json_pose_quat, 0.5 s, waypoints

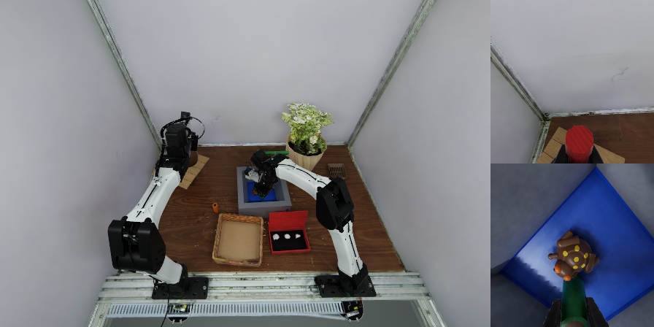R 370 -17 84, 11 12 -99, 75 -66 0, 22. L 499 304 348, 96 15 -25, 8 -96 -27, 17. Camera -121 62 873, 65 0 -76, -1 -100 -1
{"right": {"position": [0.370, -0.017, 0.084], "rotation": [0.033, -0.909, -0.408, -0.077], "gripper": 0.022}, "left": {"position": [0.499, 0.304, 0.348], "rotation": [0.134, -0.789, 0.051, -0.597], "gripper": 0.017}}

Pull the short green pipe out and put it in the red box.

{"right": {"position": [0.314, -0.032, 0.222], "rotation": [0.164, -0.813, -0.547, -0.113], "gripper": 0.008}, "left": {"gripper": 0.000}}
